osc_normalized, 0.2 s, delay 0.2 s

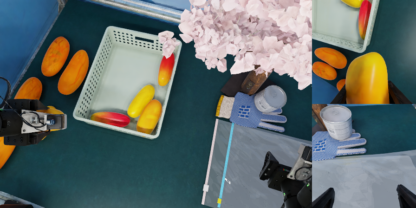R 371 -309 59, 81 1 -59, 1 -100 -1, 92. L 252 333 164, 41 -19 -89, -89 -30 -34, 54. Camera 161 6 762, 35 11 -93, 31 -95 0

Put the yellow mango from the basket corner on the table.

[0.000, 0.000, 0.000, 0.000, 0.000, 0.000, -1.00, -0.070, 0.039, -0.177, 0.008, -0.016, -0.003, 0.70]
